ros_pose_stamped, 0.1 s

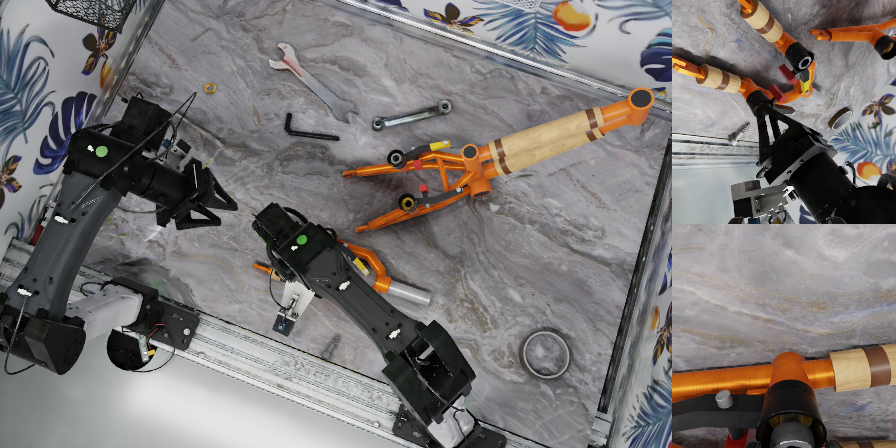R 171 29 83, 2 0 -100, 7 100 0, 31. L 197 190 230, 8 -69 -72, 66 -51 55, 39. Camera 15 -73 1181, 23 8 -97, 35 -94 0
right_pose: {position: {x: 0.1712, y: 0.0292, z: 0.0826}, orientation: {x: 0.037, y: 0.999, z: -0.001, w: 0.009}}
right_gripper: {position: 0.0312}
left_pose: {position: {x: 0.1975, y: 0.1898, z: 0.2298}, orientation: {x: 0.862, y: 0.344, z: -0.096, w: 0.360}}
left_gripper: {position: 0.0391}

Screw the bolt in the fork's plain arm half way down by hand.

right_pose: {position: {x: 0.1707, y: 0.0282, z: 0.0826}, orientation: {x: 0.130, y: 0.992, z: -0.003, w: 0.005}}
right_gripper: {position: 0.0246}
left_pose: {position: {x: 0.1973, y: 0.1898, z: 0.2295}, orientation: {x: 0.862, y: 0.344, z: -0.096, w: 0.360}}
left_gripper: {position: 0.0398}
